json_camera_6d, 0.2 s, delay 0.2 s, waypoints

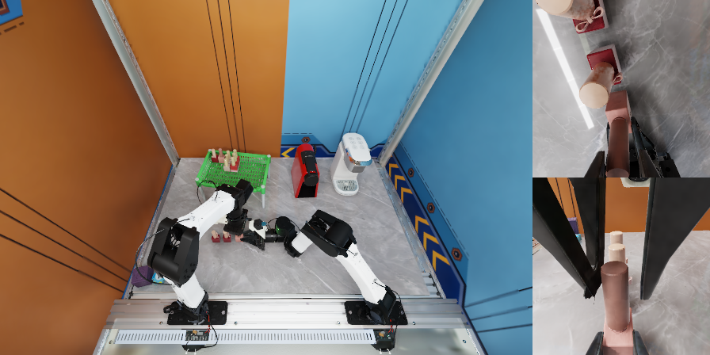R -96 248 914, -100 5 7, 1 -76 66, 21. L -111 212 875, 0 64 77, 24 -75 62, 26. Camera 892, -1 -64 -77
{"right": {"position": [-0.096, 0.248, 0.914], "rotation": [-0.089, -0.653, -0.752, 0.009, -0.755, 0.655], "gripper": 0.021}, "left": {"position": [-0.111, 0.212, 0.875], "rotation": [-0.972, -0.179, 0.153, 0.235, -0.747, 0.622], "gripper": 0.026}}

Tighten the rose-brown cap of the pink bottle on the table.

{"right": {"position": [-0.096, 0.248, 0.914], "rotation": [-0.086, -0.654, -0.752, 0.007, -0.755, 0.656], "gripper": 0.000}, "left": {"position": [-0.110, 0.213, 0.875], "rotation": [-0.970, -0.181, 0.160, 0.241, -0.748, 0.618], "gripper": 0.000}}
